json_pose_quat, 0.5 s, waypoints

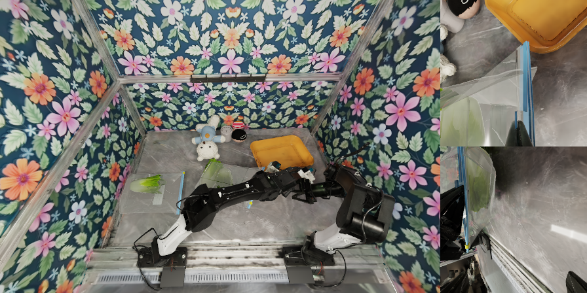R 224 -262 137, 12 83 -55, -6 -54 -84, 84. L 292 -117 144, 70 5 -71, -40 -80 -45, 1. Camera -124 52 890, 64 1 -77, 0 -100 -1
{"right": {"position": [0.224, -0.262, 0.137], "rotation": [0.474, -0.878, 0.056, -0.041], "gripper": 0.084}, "left": {"position": [0.292, -0.117, 0.144], "rotation": [0.142, -0.880, 0.286, -0.352], "gripper": 0.001}}

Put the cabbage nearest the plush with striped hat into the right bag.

{"right": {"rotation": [0.475, -0.877, 0.057, -0.041], "gripper": 0.085}, "left": {"position": [0.297, -0.116, 0.114], "rotation": [0.208, -0.868, 0.250, -0.376], "gripper": 0.000}}
